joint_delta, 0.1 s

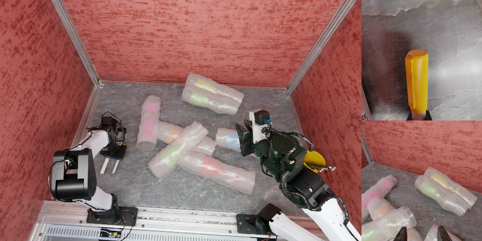R joints 39 45 62 -32 13 4, 245 -158 373, 88 41 -26, 42 -91 0, 30. L joints 8 90 48 -45 0 17, 253 332 20, 4 0 -100, -16 -99 0, 10. Camera -108 20 941, 53 3 -85, 6 -100 0

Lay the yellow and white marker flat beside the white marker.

R500500500500500500501 L502505495485499492490
